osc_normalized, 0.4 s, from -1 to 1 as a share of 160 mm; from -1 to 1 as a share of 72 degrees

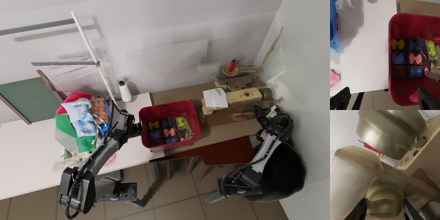R 489 -580 126, 99 15 -2, 6 -52 -85, 50. L 298 223 291, 54 -7 -84, 13 -98 17, 92. Camera -127 42 1184, 52 0 -86, -5 -100 -3

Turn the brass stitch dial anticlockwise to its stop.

[0.000, 0.000, 0.000, -0.455, -0.063, 0.005, 0.83, 0.000, 0.000, 0.000, 0.000, 0.000, 0.000, -1.00]
